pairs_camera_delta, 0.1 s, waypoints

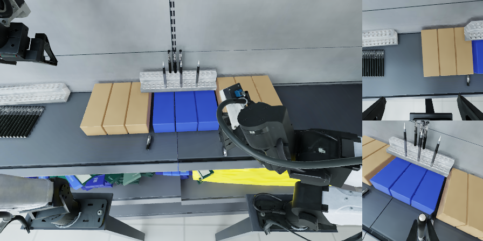R 113 -8 487, -32 -40 86, 90 -41 14, 10. L -352 -142 420, -1 16 99, 100 3 0, 92. Camera 557, 0 -59 -80

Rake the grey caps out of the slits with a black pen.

R: position x=-15 y=+2 z=+2 rotation rx=-4.3 ry=+0.6 rz=-7.8 grip=-10 | L: position x=+0 y=+0 z=+0
